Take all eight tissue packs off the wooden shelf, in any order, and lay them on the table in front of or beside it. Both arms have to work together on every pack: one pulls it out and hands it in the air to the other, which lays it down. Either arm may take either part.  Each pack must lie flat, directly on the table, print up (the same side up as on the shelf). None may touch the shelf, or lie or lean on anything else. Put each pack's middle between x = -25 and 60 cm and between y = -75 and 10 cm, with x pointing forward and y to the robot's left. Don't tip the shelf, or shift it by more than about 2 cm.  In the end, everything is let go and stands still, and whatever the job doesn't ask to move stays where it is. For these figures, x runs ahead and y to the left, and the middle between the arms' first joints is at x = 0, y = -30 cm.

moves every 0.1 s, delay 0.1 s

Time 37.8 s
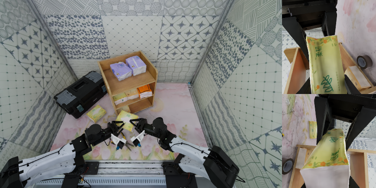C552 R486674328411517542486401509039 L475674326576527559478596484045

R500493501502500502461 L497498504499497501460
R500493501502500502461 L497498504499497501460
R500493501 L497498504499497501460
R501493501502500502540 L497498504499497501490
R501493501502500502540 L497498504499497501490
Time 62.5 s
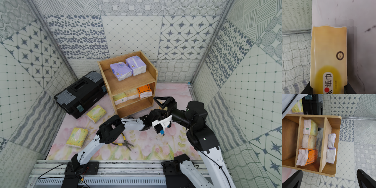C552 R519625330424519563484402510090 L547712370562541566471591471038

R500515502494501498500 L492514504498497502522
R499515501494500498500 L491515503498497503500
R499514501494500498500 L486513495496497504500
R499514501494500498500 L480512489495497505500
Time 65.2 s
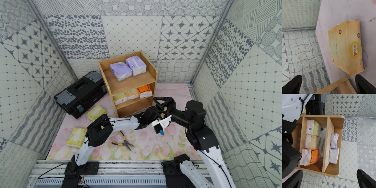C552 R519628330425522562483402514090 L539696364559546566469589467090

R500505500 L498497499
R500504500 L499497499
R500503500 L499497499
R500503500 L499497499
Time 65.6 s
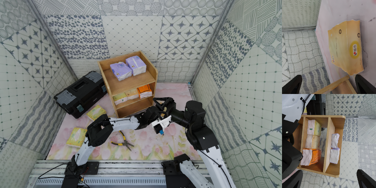C552 R519628330425523562482403515090 L539696364559546566469589467090

R500503500 L499497499
R500502500 L499497499
L499498499
L499499499
hold
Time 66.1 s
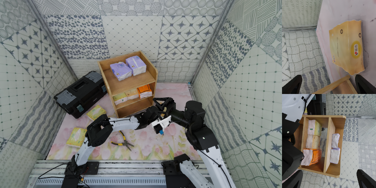C552 R519629330425523562482403515090 L539695364559545567469589467090

L499502499
L499502499
L499502499
hold
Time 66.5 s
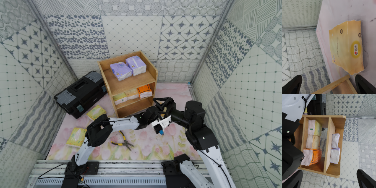C552 R519629330425523562482403515090 L539695364559545567469589467090

hold
hold
hold
R493498509499501500460 L491497496
R486496518499503499460 L482494491501501500500
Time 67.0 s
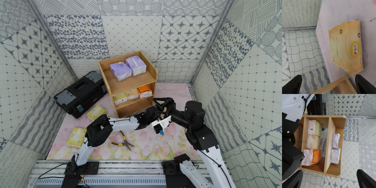C552 R519629330425523562482403515090 L539695364559545567469589467090

R470491538498507498460 L463487482502503498500
R460481556499511497460 L452476477504505495500
R453471571501516498460 L441468472506507493500
R452468578502519498475 L439461470508508491500
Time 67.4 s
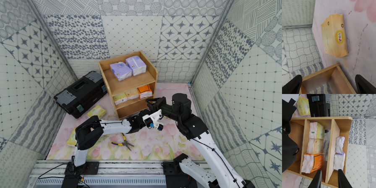C552 R507631340427532560477405524015 L524694355559548565466588466090

R455468577503520499494 L436461470508509491500
R458466572503519500500 L437464469508509491500
R469469556503516501500 L437467467507510492500
R478478543502513500500 L437470466507511493500
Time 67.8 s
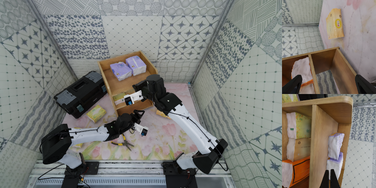C552 R491627361437537568476407529000 L503684345565541565471591471090

R492489523500509499500 L437473464506511495500
R499493511500506499500 L436478462505512497500
R502495504500503500500 L439486461502512500500
R501495502 L442494461500513502500
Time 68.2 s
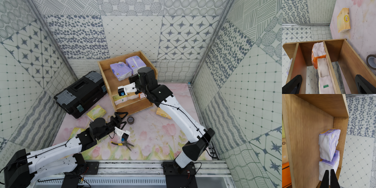C552 R485623372445538575478407531000 L475668334573524564483597483090

R499493502 L458505467497512505500
R499492502 L472515471495512507500
R499492502 L492522480493512508500
R499492502 L501524487492510507500
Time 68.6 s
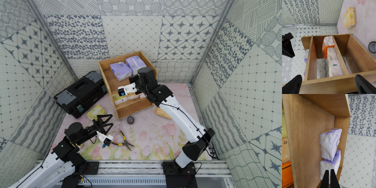C552 R485623372446539575478408532000 L458661326576517563486599491090

R499492502 L505519492494508506500
R498492502 L505513496496506504500
R499492502 L504510498497504503500
R498492502 L503508500498503503500
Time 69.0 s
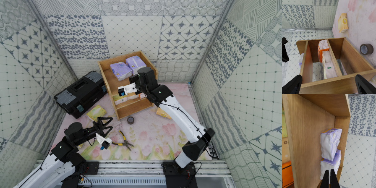C552 R485623372446539575478408532000 L459664323579522558482598488090

R498492502 L503508500498502503500
R498492502 L503508500498502503500
R498492502 L503508500498502503500
R498491502 L502507501498502502500
R498492502 L502507502498502502500
R498495502 L502507501498502502500
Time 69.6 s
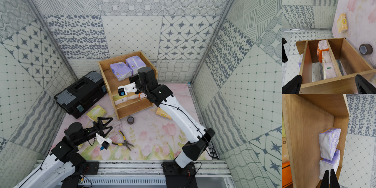C552 R485622372446538575479408531000 L458664323579522558482598487090

R498499502 L503507500498502502500
R498499502 L503507501498502502500
R498499502 L503507501498502502500
R498499502 L502507501498502502500
R498499502 L503507501498502502500
R498499502 L503507501498502502500
R498499502 L503507501498502502500
R499499502 L503507501498502502500
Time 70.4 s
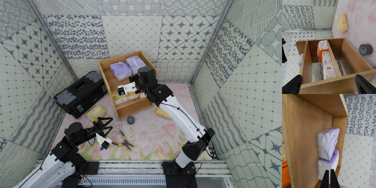C552 R485621372446537575479407531000 L459664323579522557482598487090

L503507501498502502500
L502506500499502502500
L502504500
hold
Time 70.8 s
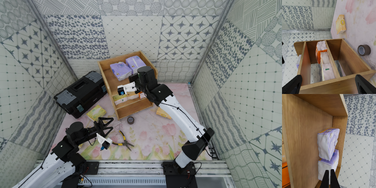C552 R485621372446537575479407531000 L459666323579524556480597486090

hold
hold
R495499510501500501500
R491500520502500501500
R481501540503500502500
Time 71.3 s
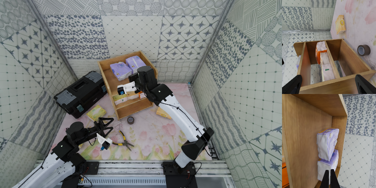C552 R484621373446537575479407530000 L459666323579524556480597486090

R474503555504500502500
R471502566505500503500
R471503567506499503500
R477503552505498503500
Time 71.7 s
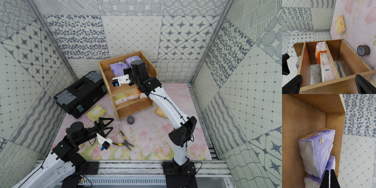C552 R475623391446533578482406528000 L459666323580524555480597486090

R482503538504498502500
R492514517500497499500
R498524504498497497500
R503537497494498494500
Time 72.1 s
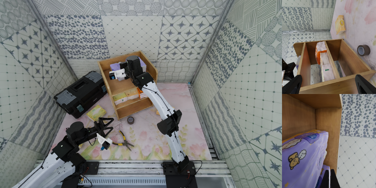C552 R469623404445527579486404523000 L459666323579524556480597486090

R507535494494498495500
R510521488495498496500
R511522486494498495500
R514522479493498494500
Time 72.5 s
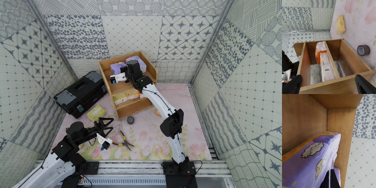C552 R469631403445530578484405525000 L459666323579524556480597486090

R516522473493498494500
R520522465493499494500
R522522460493499494500
R523522457494499494500
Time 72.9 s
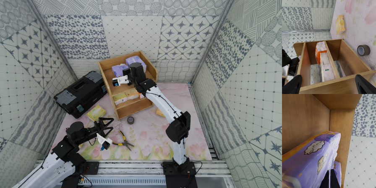C552 R473631398445530578484405525000 L459666323579525556480597486090

R522521454494499494500
R521522454494499494500
R521522455494499494500
R520522460494500495500
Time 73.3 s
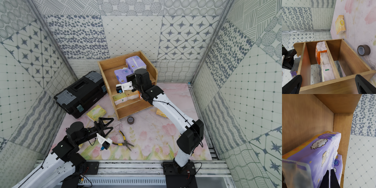C552 R480631383445531577483405525000 L459666323579524556480597487090

R518521464494500495500
R514521472494500495500
R512521478494500495500
R507505488497500498500
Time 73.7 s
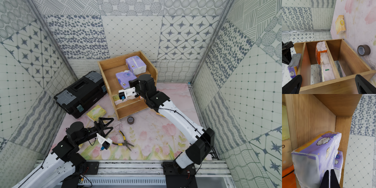C552 R485631374444531577482405525000 L459666323579524556480597487090

R503487494501501501500
R501478496
R501469497502500503500
R510478479
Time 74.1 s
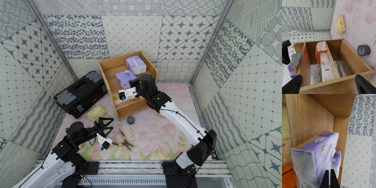C552 R485626372444529578483404523000 L459666323579524556480597487090

R519496461
R527507444498500498500
R533502436
R526501457501502501540
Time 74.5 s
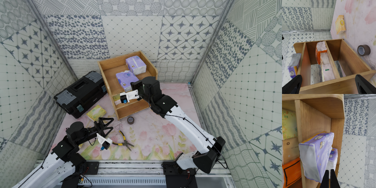C552 R489623361443528577484404522000 L459666323579524556480597487090

R517509481501504501540
R506524502503506502540
R500532510505507504540
R500525509509507507540
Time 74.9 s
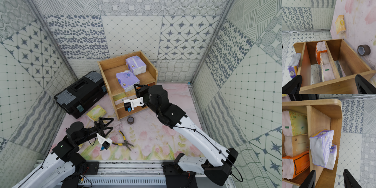C552 R494626354444525579485403521053 L459666323579524556480597487090

R502507508514507512528
R504490505516506514510
R505483503515505513500
R505489500509503508500
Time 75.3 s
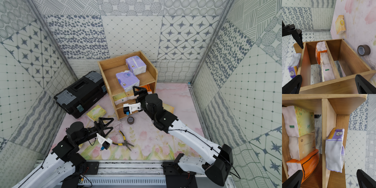C552 R493636357448520583489402517089 L459666323579524556480597487090

R506499497503502502500
R506502496
R506503496
R505503495
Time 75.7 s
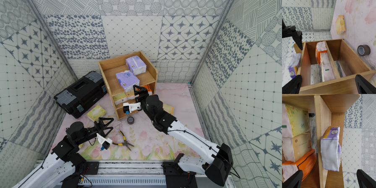C552 R493635358449513585494401512089 L459666323579524556480597487090

R505502495
R505503495
R505503495
R505503495
R505503495
R505503495
R504502496
R502502498
R501502499
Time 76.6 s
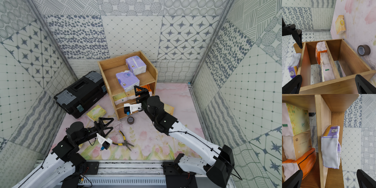C552 R494635357449513585494401511089 L459666323579524556480597487090

R500503500
R500503500
R500503500
R500503500
R500503500
R500503500
R500503500
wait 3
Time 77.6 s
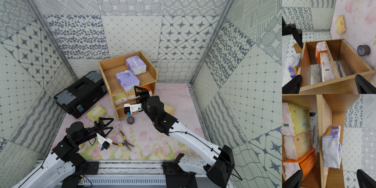C552 R494635357449513585494401512089 L459666323579524556480597487090

hold
R499492503499499499460
R498485505497498498460
R496469510495495497460
R493455515493493496460
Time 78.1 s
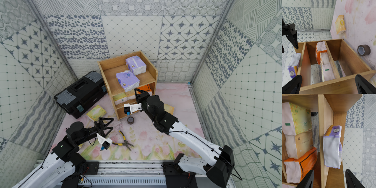C552 R494635357450516585492401513051 L459666323579524556480597487090

R493462515492492495460
R493477510491492494475
R494501504491493494494
R494511502492495494500
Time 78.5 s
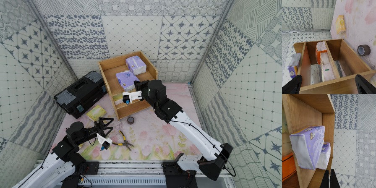C552 R493618361446518582490402515000 L459666323579524556480597487090

R496512501495496496500
R496505502497497498500
R497499502
R498497503
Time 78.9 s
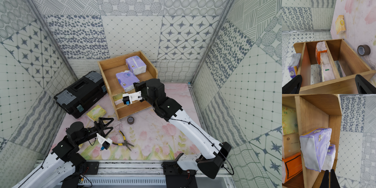C552 R492621361445525580485403520000 L459666323579524556480597487090

R498496503
R498496503
R498495504
R498495504
R498495504
R498495504
R498495504
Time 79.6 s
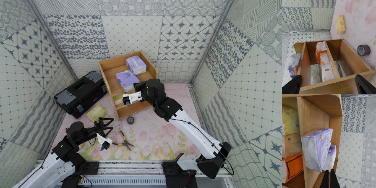C552 R492622361445526579485403521000 L459666323579524556480597487090

R498496503
R498497501
hold
hold
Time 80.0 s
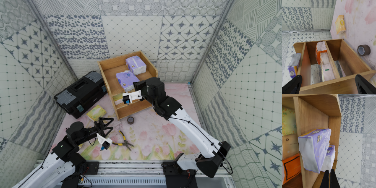C552 R492621362444525579485403521000 L459666323579524556480597487090

hold
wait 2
R496501510
R492502520
R484504535499500499500
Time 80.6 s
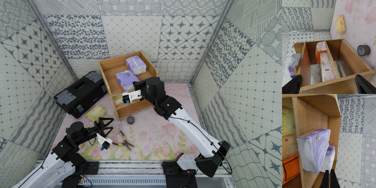C552 R491620362443525579486403521000 L459666323579524556480597487090

R478506545498500499500
R479505542
R483507535
R492519516497499498500
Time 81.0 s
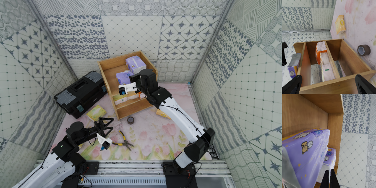C552 R485622376445528579484404523000 L459666323579524556480597487090

R497526504496499497500
R503540494492499494500
R506554490489499491500
R509543485490499492500
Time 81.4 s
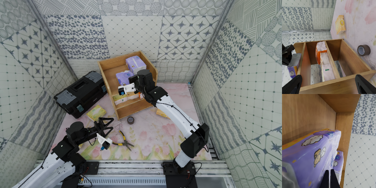C552 R484630380446534577481406528000 L459666323579524556480597487090

R511540480489499491500
R513540475488499491500
R515540472488500491500
R515540473488500491500
